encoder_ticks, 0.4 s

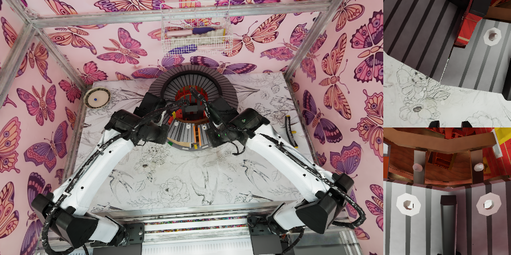R joints 37 94 91 -66 5 14, 308 -96 209, 31 13 -94, 37 -93 0, 8. L joints -32 96 94 -68 -5 -12, 326 116 221, 33 -12 -93, -32 -95 1, 16. Camera 25 7 869, 44 -2 -90, -6 -100 -1
2466,3122,3079,1294,2108,2207,8,1679,3141,3121,1279,1995,1910,16

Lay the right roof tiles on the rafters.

2466,3145,3092,1317,2112,2205,0,1679,3141,3121,1279,1995,1910,16
